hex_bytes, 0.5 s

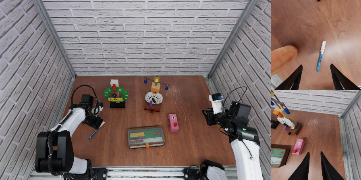R 373 655 375, -15 63 76, 98 0 20, 28. L -258 822 386, 0 98 18, 91 8 -41, 70. Camera 896, 0 79 62, 100 0 0

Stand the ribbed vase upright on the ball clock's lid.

800800800800800800B3A76F6E86AC956ADA52841A
